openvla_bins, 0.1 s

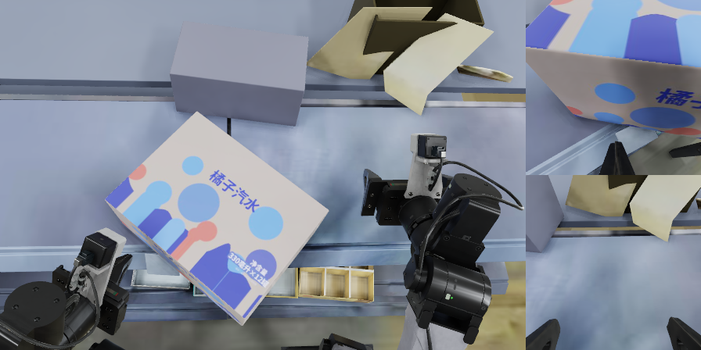R 217 0 692, -7 -55 83, 100 1 9, 92. L -204 130 632, 35 -46 82, 88 45 -12, 0. Camera 708, 7 -41 -91

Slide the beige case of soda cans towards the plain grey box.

128 128 128 128 128 128 255 133 134 128 125 131 139 0
